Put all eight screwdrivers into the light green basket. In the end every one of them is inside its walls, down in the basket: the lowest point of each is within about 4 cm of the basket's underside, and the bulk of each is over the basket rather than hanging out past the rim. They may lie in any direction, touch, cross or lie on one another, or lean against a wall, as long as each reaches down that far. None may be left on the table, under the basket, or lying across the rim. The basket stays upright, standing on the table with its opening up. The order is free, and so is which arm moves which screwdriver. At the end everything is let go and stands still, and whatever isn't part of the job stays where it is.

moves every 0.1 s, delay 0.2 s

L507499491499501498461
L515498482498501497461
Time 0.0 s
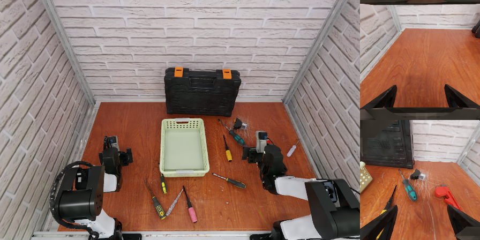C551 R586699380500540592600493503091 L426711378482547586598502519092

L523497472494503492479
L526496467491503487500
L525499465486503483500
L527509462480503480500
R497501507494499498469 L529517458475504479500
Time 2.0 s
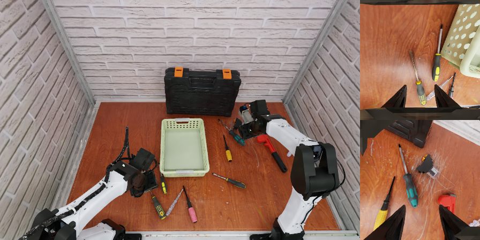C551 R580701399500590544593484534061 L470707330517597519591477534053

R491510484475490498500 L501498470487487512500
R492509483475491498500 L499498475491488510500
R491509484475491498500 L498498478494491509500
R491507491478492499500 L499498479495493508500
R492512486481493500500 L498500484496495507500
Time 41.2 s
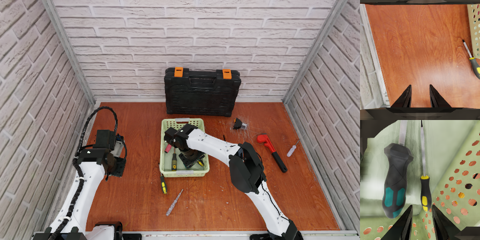C551 R519712366529594516581467549043 L436690345494594535598513484034

R496448496508501509500
R504453500506501507500 L511503496500499500518
R510457501505501506500 L522506493499497500518
R522467506504503506500 L533509488499493500510
R531476510503505507500 L535512484498487501500
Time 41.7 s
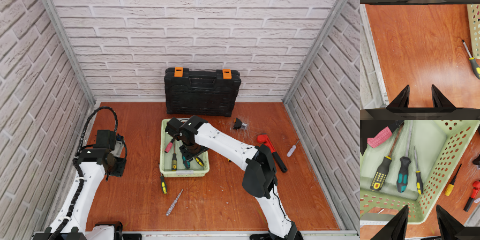C551 R518694365519595524584471547051 L437690345494594535598512483047

R540490513500509509500 L533515481499482502500
R538502515498512511500 L530517480500479503500
R532512516496513513500 L528519481503477504500
R528517516495513514500 L526519482505477505500
R526519516495513514500 L525518484509477504500
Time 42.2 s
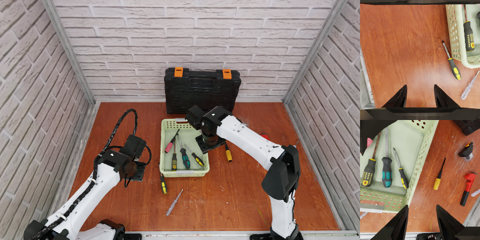C551 R534686368514596523591478536051 L456692341493593535599511489052

R525519516495513514500 L524517486513477503500
R524519516495513514500 L525516488516479501500
R524520515495514513500 L526515490519480499500
R523522514494512512500 L526514492521482496500
R520523513493510510500 L524514494522484494500
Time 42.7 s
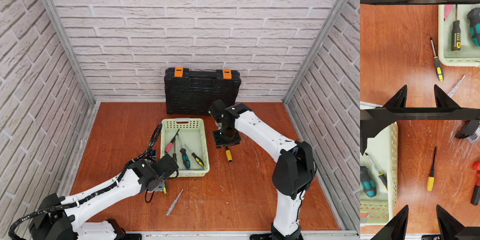C551 R550693374506599512598492517051 L472698334486590542599513505052

R510519509495506507500 L513510498518487495500
R506525507494502504500 L510509500516489495500
R503531505493499502500 L509508500513491496500
R503532504492499501500 L507509499511494498500
R503532503492499500500 L503511498508496501500
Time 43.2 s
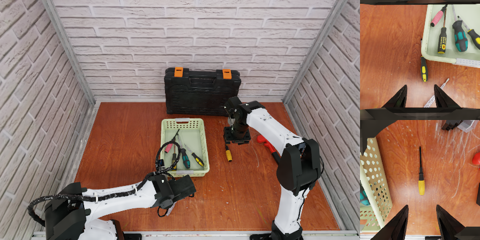C551 R560697378499600508600501504051 L482702330487582556598502519052

R501529502494499500500 L499512500507497502500
R498526502495499500500 L496513500505498503500
R498524502495499500500 L495512499505498504500
R498524501495499500500 L494511499504499504500
R498524501496499500500 L493512499504499504500
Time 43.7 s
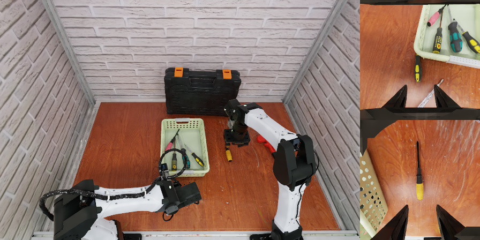C551 R561703379500600502600500504051 L486705330488580559597498523052

R498523501497499500500 L491513500504499504500
R498524501497500500500 L491513500503500505500
R499522500497500500500 L491510500503500505500
R498520500497500501500 L491507500503500505500
R498517500497500501500 L490505499503500505500
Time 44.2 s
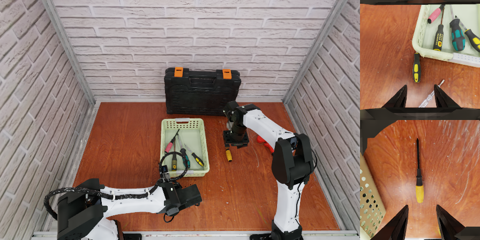C551 R561707379500600501600500505051 L487708330488579560597497524052

R498516500497500501500 L489505499503500505500
R498515500497500500500 L489505499503500506500
R498515500497500500500 L491504499503500505500
R499514499497500500500 L495501500502500503500
R499509499 L497500500
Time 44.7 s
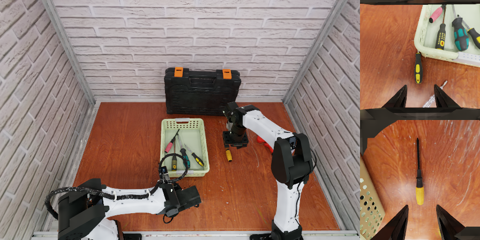C551 R561708379500600500600500505051 L486709330487578561597498523052

R499503499 L498500500
hold
hold
hold
hold
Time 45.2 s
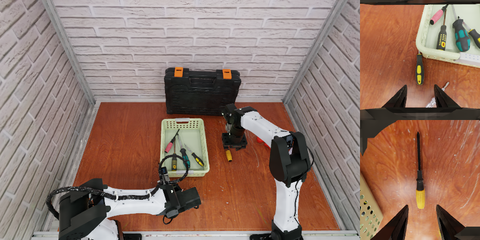C551 R561712379500600498600500505051 L485709330485577562597500524052

hold
L497509506
L496516512
L498515512
L502513515
L506510515501501496500
L505512515501501496500
L505508511500501497500
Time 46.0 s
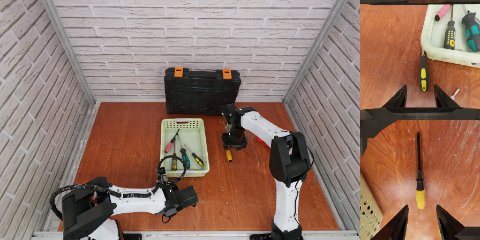C551 R561712379500600498600500505051 L482715333483577562597503524052

L506507510500501497500
L507506509500501496500
L505507509500500497500
L504507508500500497500
L504506509499500497500
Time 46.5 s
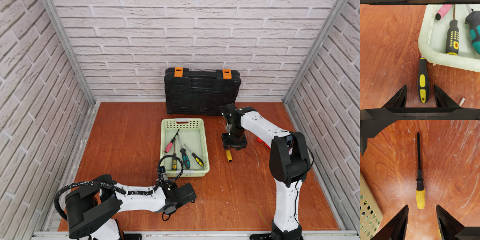C551 R561712379500600498600500505051 L482718335483576562597502524052

L503507509499501497500
L504506508499501497500
L505505505499501497500
L506503504499501497500
L506501504499501496500
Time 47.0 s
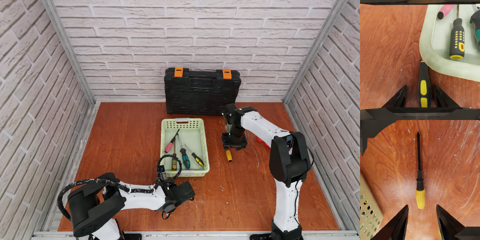C551 R561712379500600498600500505051 L481720337483576562597503524052

L505501503499500497500
L504501503499500497500
L504501502
L503501501
L502501500
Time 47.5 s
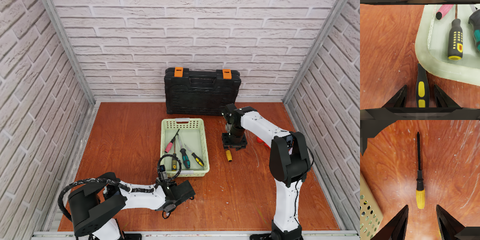C551 R561712379500600498600500505051 L482720338484576563597501524052

hold
hold
hold
R499508499 L501501499499500500460
R498516498500499500500 L501501499499500500460
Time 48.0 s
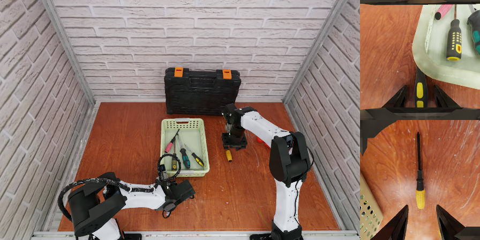C551 R561712379500600498600500505051 L482720338485577562597500524052

R498522497 L499500499499500501467
R498526496 L499500499499500501478
R498524498 L494490496499500501478
R498524498 L489481492499500501478
R498523497 L483469488499500500490
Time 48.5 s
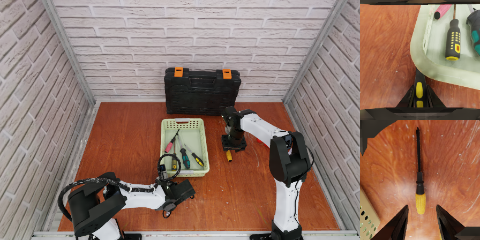C551 R561716379499600499600501505051 L483720338486577562597499524023

R498522496 L481459488
R498517496 L481455489500500497490
R498514495 L481455489499500497490
R499511495 L486453494498500495490
R499511494497498499500 L488451497497500495490
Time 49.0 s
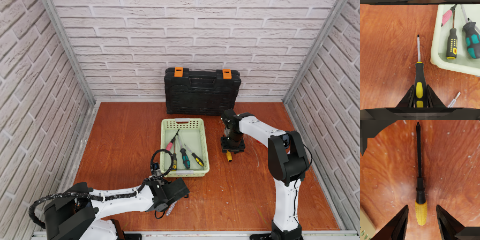C551 R560720379499600500600501505051 L478710334489579560597497523023

R499511493497498499500 L497455506497500495490
R499511493497498499500 L505459512496502494490
R499510494497499499500 L516469520497502494490
R500506496 L524478525497503493490
R500502499 L530486528498504492490
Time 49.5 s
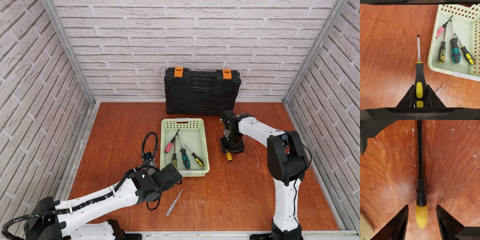C551 R560721379500600499600500505051 L477693336496582556596488525023

L533488531499504491490
L537485534502504488490
L540483536503504487490
L541482537504504486490
L541482538504503486490
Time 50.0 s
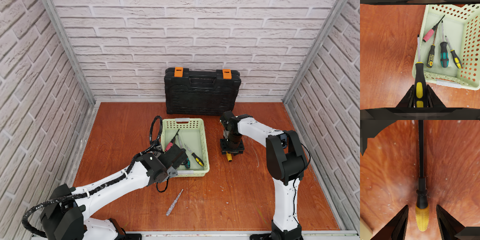C551 R560722378500600498600500505051 L486692346502587549596485523023

L541483539505503486490
L540484539505504487490
L539488539506504487490
L539492539506504486490
L538499538507504486490
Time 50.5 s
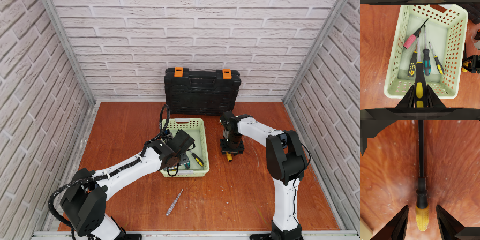C551 R560722378500600498600500505051 L498692358514587547594474521023

L537503538508504486490
L535507537508504486490
L534508537509504485490
L531509535510503486490
L529511532510503487490
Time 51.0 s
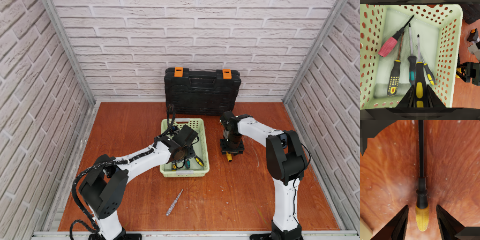C551 R560722378500600498600500505051 L509702369526585546591463517023

L524513526509503490490
L520512523508502492490
L515503518507501493490
L513500517507500494490
L512500516507500495490
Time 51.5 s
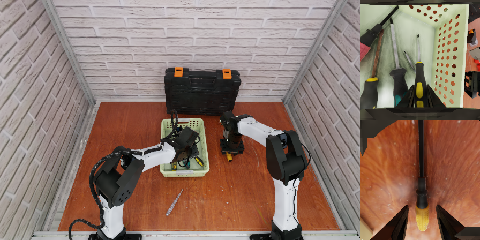C551 R560722378500600498600500505051 L515711376534582547589456513023

L510501515506500496490
L509502513505500496490
L507501512504499497490
L506503512504499497490
L505503510504499498490
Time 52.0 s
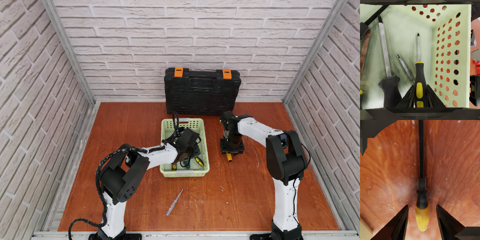C551 R560722378500600498600500506051 L517713379537579549588453511023

L506504509503499498490
L506506508
L505506507
L505505506
L504506505
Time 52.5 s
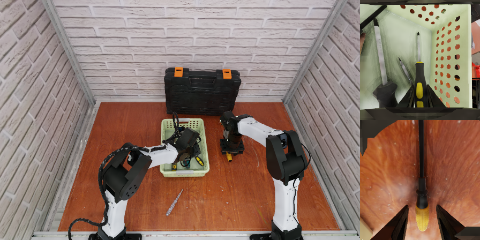C551 R560722378500600498600500506051 L518714380538577551587451510023

L504506505
L504506505
L503506504
L503506504
L502506503
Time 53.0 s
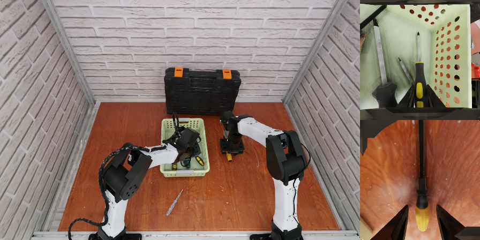C551 R560722378500600498600500506051 L519714381538577551587451510023

L501506501
L500506500
L499506499
L498506498
L498506498
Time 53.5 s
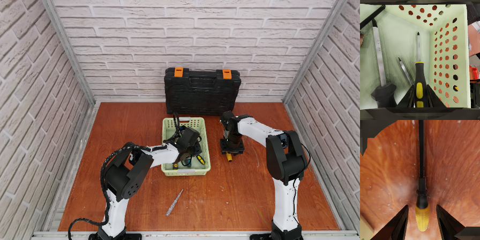C551 R560722378500600498600500506051 L520714382539576553586449509023

L499503499499499501514
L500501499499499502512
R500500500500500500460 L497490495499499502511
R500501500500500500460 L490482490498499503500
R500500500500500500468 L486470483498500503506
R501500499500500500480 L483457478498501504506
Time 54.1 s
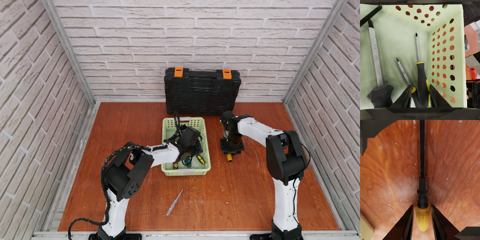C551 R560722378499600498600501506027 L521714383540575553585449508035

R500489499501500500480 L482447474499504505500
R500478499501500500480 L483443472500507506500
R499464500503501501490 L484446468499511507500
R498450501505501502490 L485449465499513508500
R494439504508503503490 L484455460499515509500
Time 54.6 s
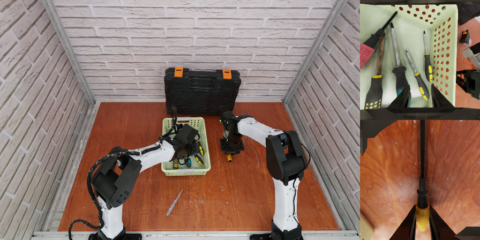C551 R560722378500600497600500506022 L514705375535581546590456509040

R491432505510505504490 L484459456499516510500
R487432503509506504490 L484464452498516510500
R484436500508507504490 L484468451498516509500
R480442497506508504490 L483472451499516509500
R476446495505509504490 L482476451499516509500
